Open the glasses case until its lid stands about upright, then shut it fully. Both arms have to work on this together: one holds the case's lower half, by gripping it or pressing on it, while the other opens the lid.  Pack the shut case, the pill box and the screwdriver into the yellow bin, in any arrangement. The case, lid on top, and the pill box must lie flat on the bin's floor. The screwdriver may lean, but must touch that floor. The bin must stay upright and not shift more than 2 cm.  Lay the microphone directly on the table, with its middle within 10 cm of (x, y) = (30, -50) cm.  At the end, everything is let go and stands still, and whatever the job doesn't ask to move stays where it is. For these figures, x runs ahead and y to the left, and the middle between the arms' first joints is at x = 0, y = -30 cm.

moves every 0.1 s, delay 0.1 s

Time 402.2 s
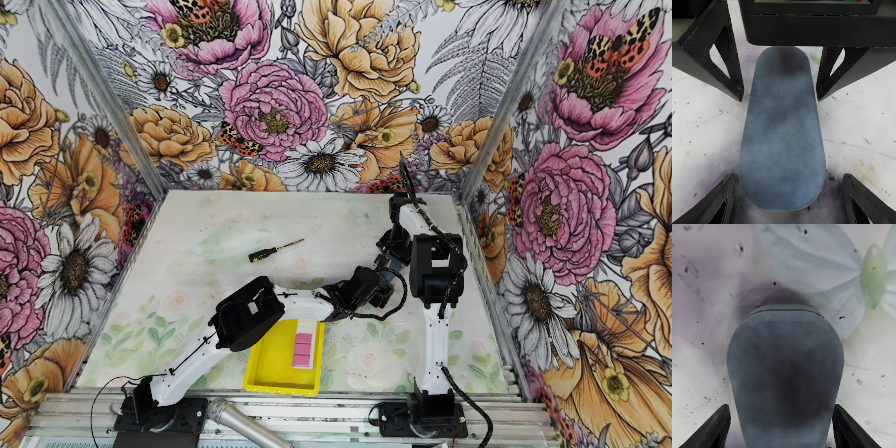C550 R548720394499600500575501434072 L539724379556550566576499435080

R502500498
R502500499
R502500499500500499483 L501500500501500499466
R502500499500500499483 L501499500501500499466
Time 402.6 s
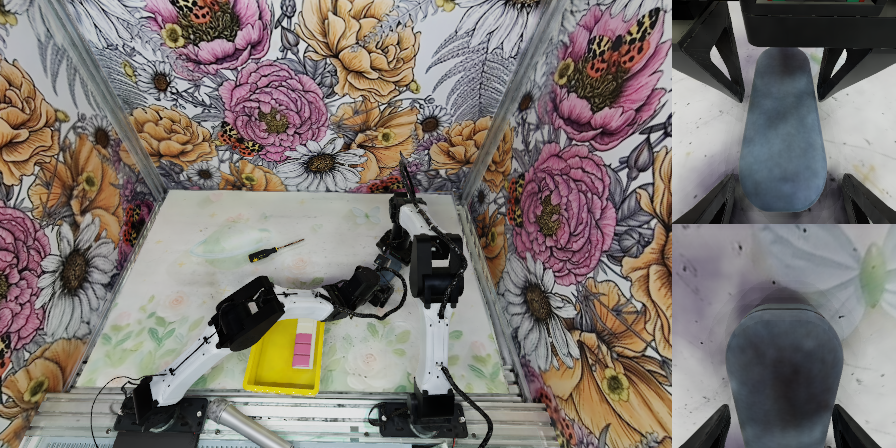C550 R548720394500600500575500434065 L539724379556550566576500435064

R502500499500500499490 L501500500500500499482
R500500498500501501495 L502500499500500499491
R500500498499501501495 L502499499500500499491
R500500498499500500495 L502499499500500499491
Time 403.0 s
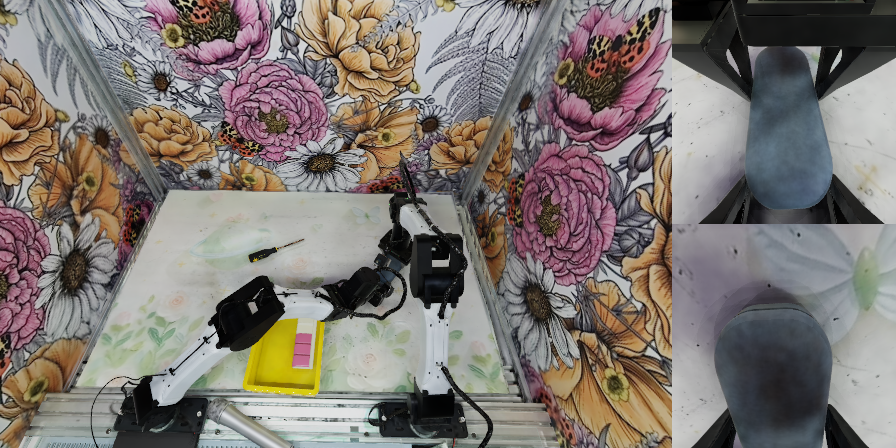C550 R549720394500600500575499434061 L538724379556550566576500435056

R500499498502500503505 L502499499
R500498499505500507500 L502499499
R500496498510500514500 L502499499
R501494498515500519500 L502499499
R500492498519500523500 L502499499
R500492500521499525500
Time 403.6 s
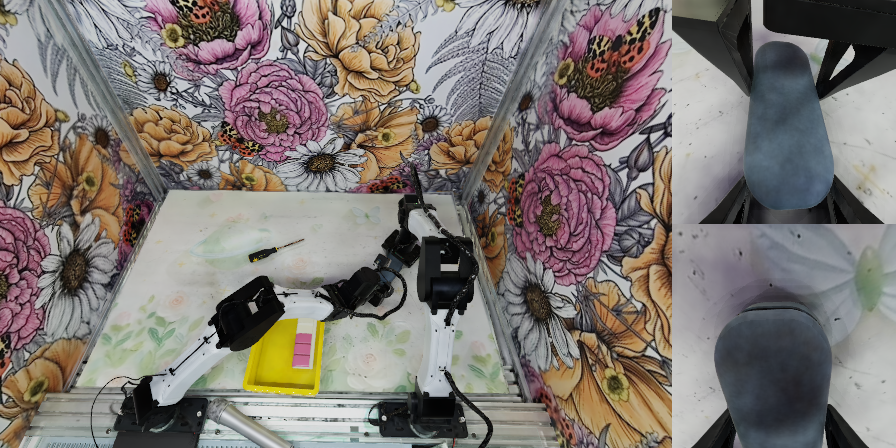C550 R550719393485598513573520434061 L539724379557550565575500434056

R499492500521498525500
R498491501522498525500
R499492499522498525500
R500492499522498525500
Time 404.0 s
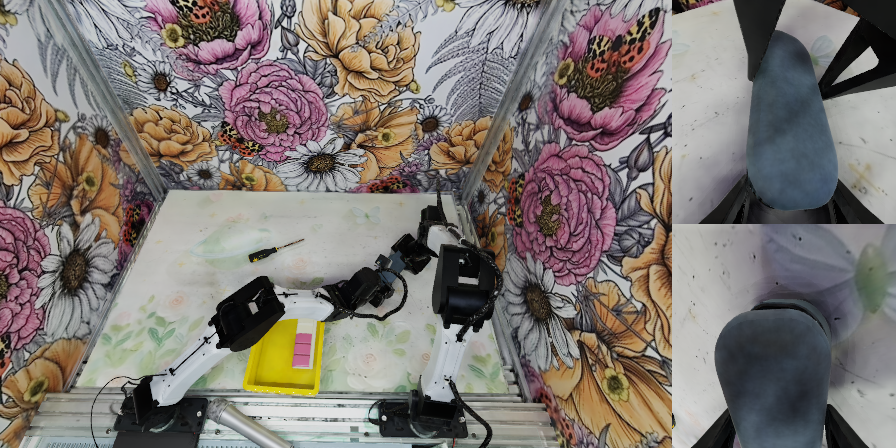C550 R551716392462587533564550441061 L539724378557550565574501433057

R500492498523498526500
R500493498523498526500 L499500501499498498490
R500493497523498527500 L499499502499498498490
R501494497523498526500 L499499502499498498490
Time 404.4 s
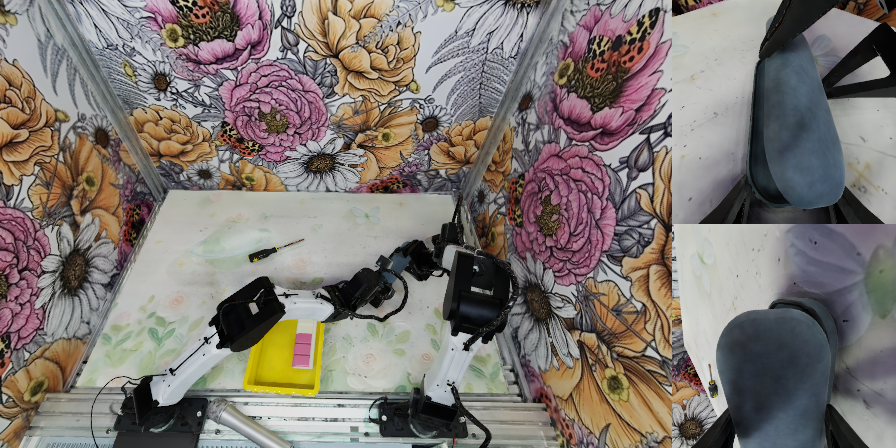C550 R553714391442564550547576456061 L539724378557550565574502433056

R501494496522498526500 L498499502
R500495496522498526500 L498500502
R500496495522498526500 L498500502
R501496495522499525500 L498500502
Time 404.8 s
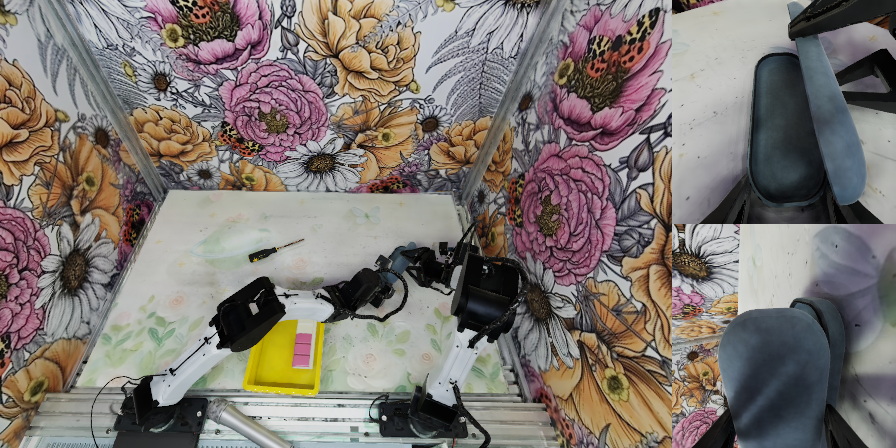C550 R555712389429533562524594476061 L540724378557550565575499434056

R501496496518499520500 L498500502
R500496496515500514500 L498500502
R499496497510501508500 L498500502
R498497498505502503500
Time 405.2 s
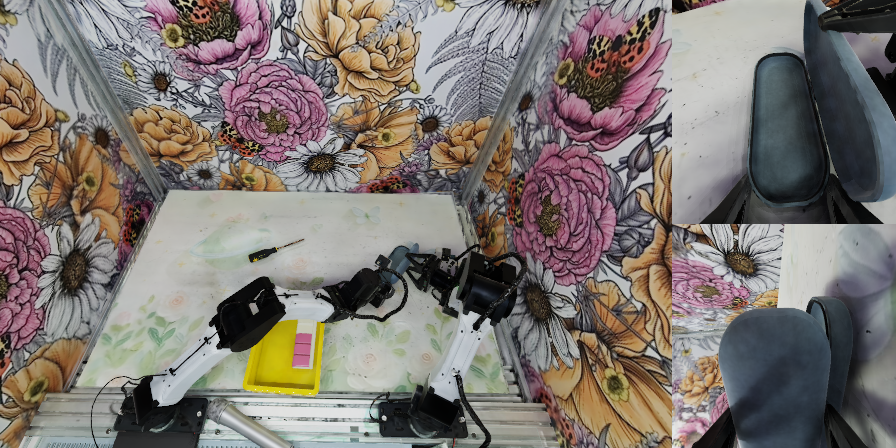C550 R556711389424509564505600492061 L539724378557550566576499435056

R498497498503502501500
R498498499
R498498499
R498499499
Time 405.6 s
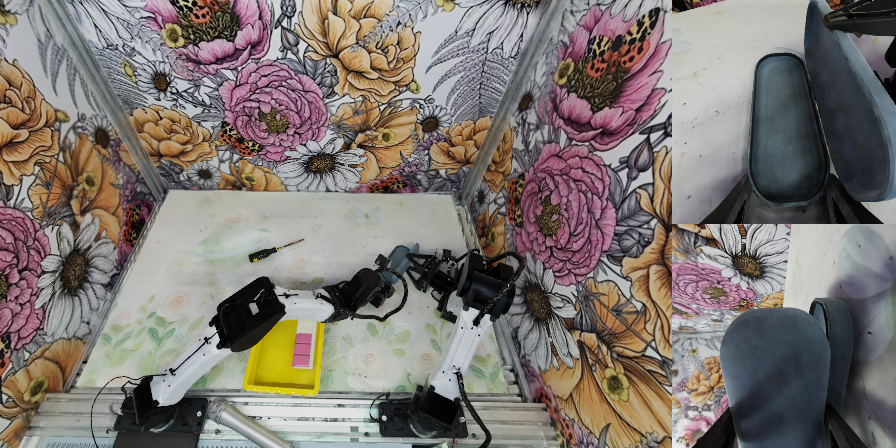C550 R556711389424508565504600493060 L539724378557550566576498435056

R498498499
R498499498
R498499498
R498499498
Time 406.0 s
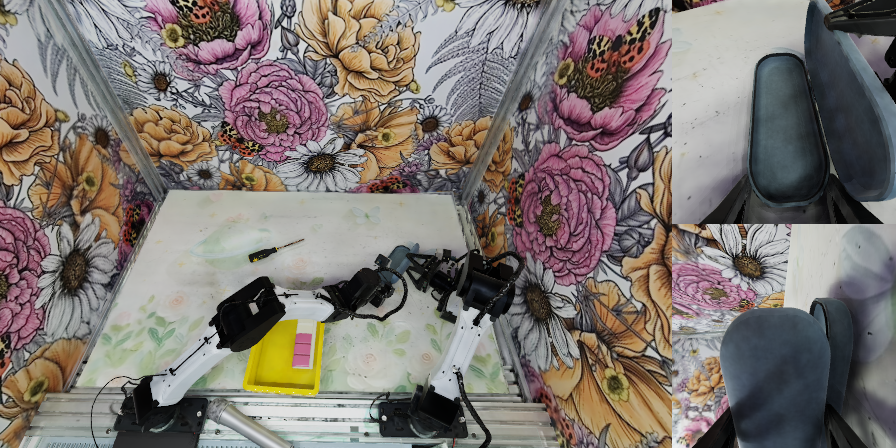C550 R556711389425508565504600493060 L539724378557550565576498435056

R498499498
R498499498
R498498498
R498498499
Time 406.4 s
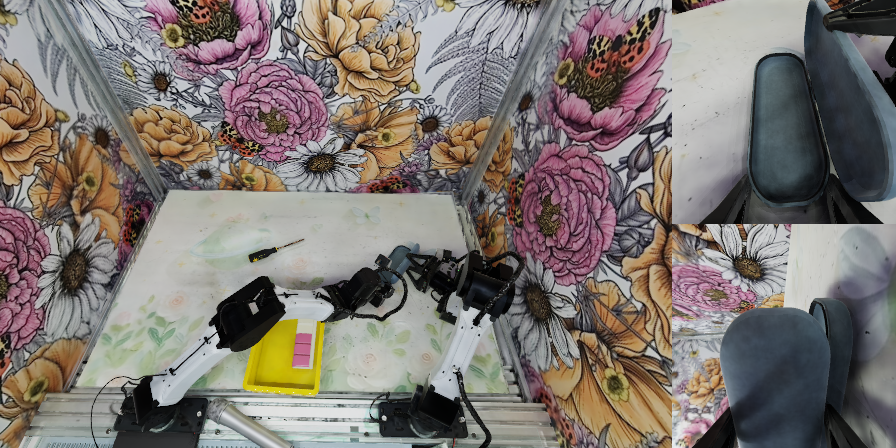C550 R556711389426508566504600493060 L539724378557550565575499434056

R497498499
R497498499
R498498499
R497498500499498496500
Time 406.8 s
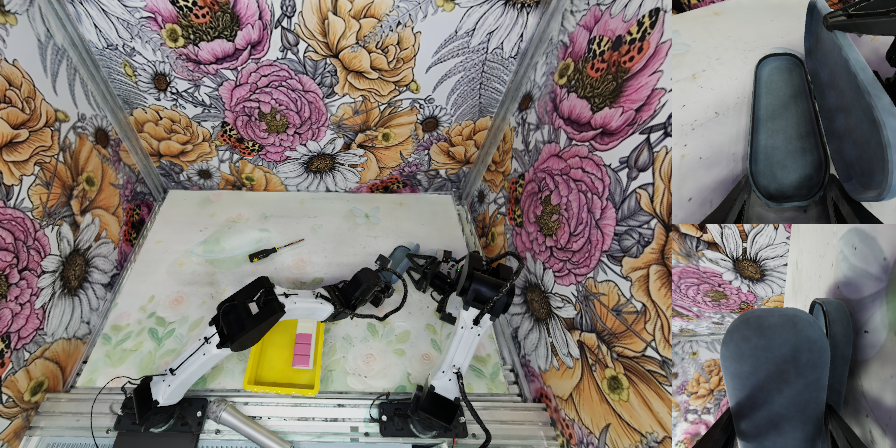C550 R556711389426508567504600493060 L539724378557550565575499434056

R496499501496498493500
R494500503490498486500
R493502504485499481500
R493504504481499476500
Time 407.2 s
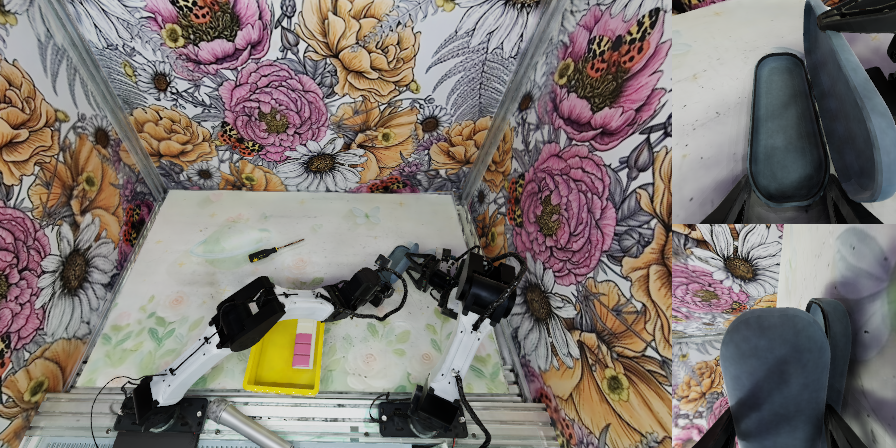C550 R555711390427519565513598486060 L539724379557550566576500435056

R494506502478499474500 L501500497
R495507499476500473500 L503500495
R498508497475501472500 L504500495
R500509495474502472500 L504500495
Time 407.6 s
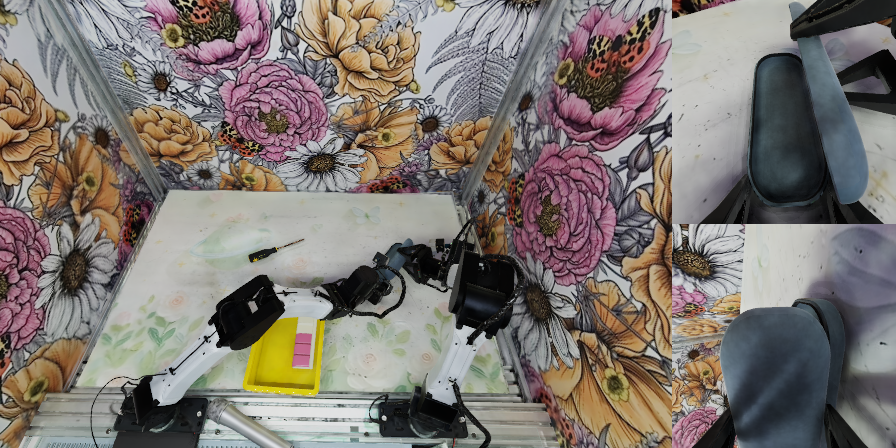C550 R551712394434548557537588469060 L537724381555550567577500436056

R501510494473503471500 L504500494
R503510492473503471500 L505500493
R505511490472504471500 L506500492499503499490
R506511489472505471500 L507500491498503499490
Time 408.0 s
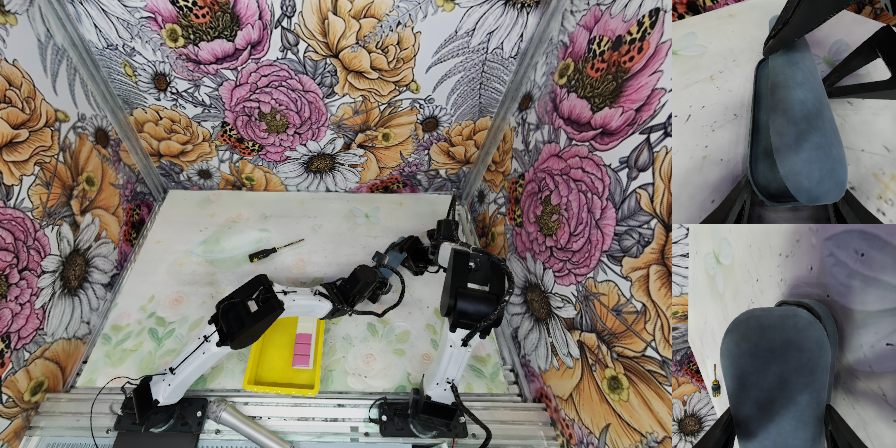C550 R549714396450575544559566454060 L537724382554549568578501437056

R506511488472505472500 L506500491498503499490
R507512488472505473500 L506501491498503499490
R508512487472506473500 L506501491498503499490
R509512486473507474500 L506501491498503499490
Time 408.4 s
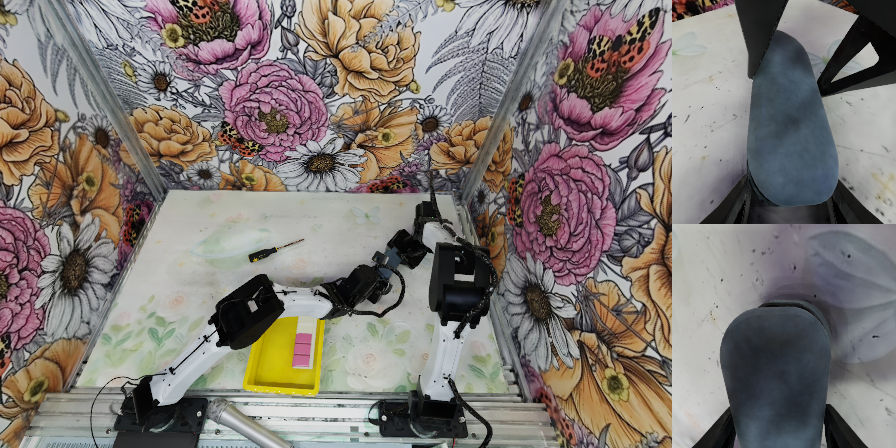C550 R548716397474593525574536443060 L537724382554549568578501437056

R510512486473508473500 L506501491498503499490
R510510485477508478500 L506501491498503499490
R511508485481509482500 L506501491499503499490
R511506485487508489518 L506500492
